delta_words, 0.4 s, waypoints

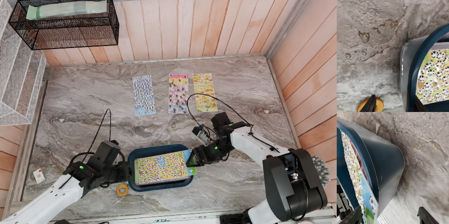R 91 808 173, -66 71 -27, 66 71 25, 69. L -169 806 135, 32 93 16, 93 -34 12, 42. Camera 861, -1 90 44, 100 1 0

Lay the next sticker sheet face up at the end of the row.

R right 18 up 8 near 3 tipleft 1 open 14 L right 0 open 1
